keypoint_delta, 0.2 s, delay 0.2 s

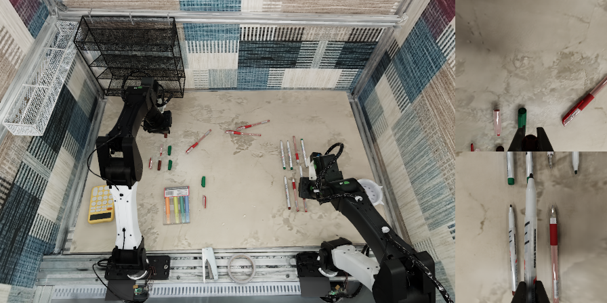R 272 893 381, -15 90 41, 98 18 -3, 9. L -230 896 618, 20 97 11, 98 -20 5, 11. Camera 980, 1 86 51, 100 -1 0

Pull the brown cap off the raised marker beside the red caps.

R531560494545510494528499496 L460555489444513467465501470
